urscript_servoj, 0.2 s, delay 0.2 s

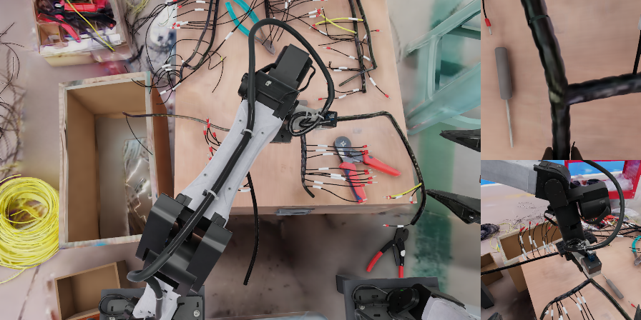R joints -22 76 79 -86 -74 -80, 255 -199 639, 40 88 -27, 91 -41 -1, 91. L joints -31 123 108 -60 12 64, 396 -6 413, 13 -31 -94, -98 9 -17, 11. Camera 157 137 1096, 23 -7 -97, -3 -100 7
servoj([-0.3821, 1.3194, 1.3864, -1.4971, -1.2907, -1.4019]) # right
rq_move(1) # right
servoj([-0.5447, 2.1421, 1.8875, -1.0395, 0.2132, 1.1224]) # left
rq_move(224) # left

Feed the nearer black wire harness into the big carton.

rq_move(0) # right
servoj([-0.3925, 1.6899, 1.6224, -0.9822, 0.2528, 0.9317]) # left
rq_move(255) # left
